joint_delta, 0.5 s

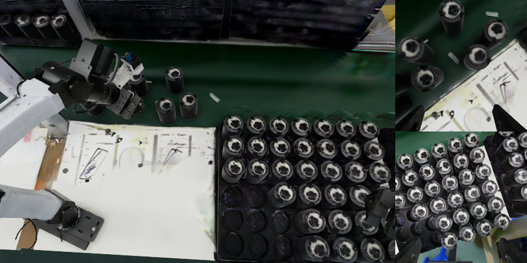R joints -13 75 97 -83 -6 -12, 272 -371 306, 49 0 -87, 1 -100 0, 95. L joints -6 84 72 -50 6 9, 354 274 175, 46 -15 -88, -29 -96 1, 84. Camera 70 -52 801, 38 16 -91, 38 -92 0

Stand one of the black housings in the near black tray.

L458577473636512512501
